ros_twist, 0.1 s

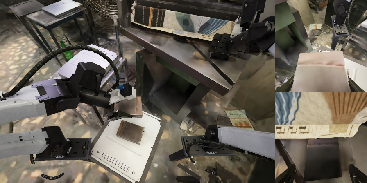R 322 -366 255, 67 -27 -69, -38 -93 0, 92. L 119 25 151, 1 -83 -56, -100 2 -5, 74. Camera -90 6 563, 56 -3 -83, -2 -100 1

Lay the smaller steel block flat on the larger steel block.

right_twist: {linear: {x: 0.000, y: 0.000, z: 0.000}, angular: {x: 0.00, y: 0.00, z: 0.00}}
right_gripper: {position: 0.093}
left_twist: {linear: {x: -0.037, y: 0.016, z: -0.094}, angular: {x: 0.04, y: 0.06, z: -0.06}}
left_gripper: {position: 0.056}
